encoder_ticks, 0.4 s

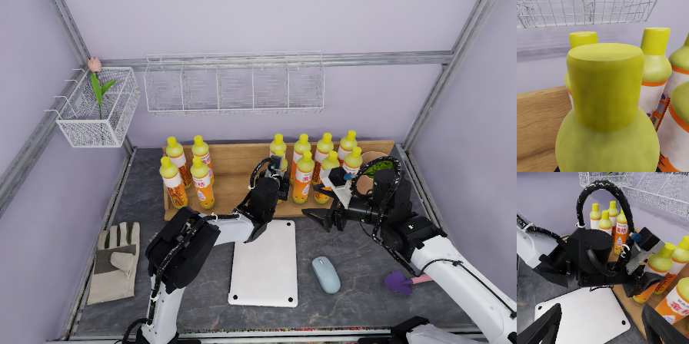R joints 21 65 53 -11 -40 -15, 291 -80 290, 44 85 -30, 89 -46 -1, 76. L joints -41 117 68 41 -23 -2, 481 -13 172, 95 -28 -16, -29 -96 -1, 46. Camera -118 55 898, 64 -1 -77, -1 -100 0
2282,2788,2647,1928,1590,1874,76,1587,3384,2819,2510,1784,2024,46

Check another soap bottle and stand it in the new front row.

2283,2788,2647,1928,1590,1874,76,1586,3386,2825,2511,1795,2031,0
